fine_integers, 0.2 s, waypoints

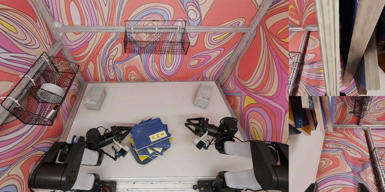R 283 -176 158, 40 92 -5, 1 5 100, 44. L 258 143 140, 45 -89 -4, -3 3 -100, 10. Camera -51 66 798, 64 -1 -77, -1 -100 0
28333,-17568,15783,4193,20458,19485,4447,25759,14310,14037,-4883,19998,-19346,1002

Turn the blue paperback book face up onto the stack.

28333,-17568,15783,4208,20469,19487,4456,25798,14519,13574,-4873,19884,-19279,3788
